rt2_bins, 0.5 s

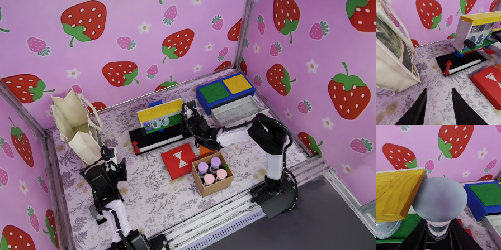R 451 -91 159, 97 -5 -24, -6 -100 -7, 35. L 345 268 163, 82 -39 -42, -43 -90 0, 45. Camera -185 196 1096, 50 -24 -83, -43 -90 -1

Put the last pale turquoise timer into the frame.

0 129 145 129 128 128 128 171 128 128 128 128 128 128 130
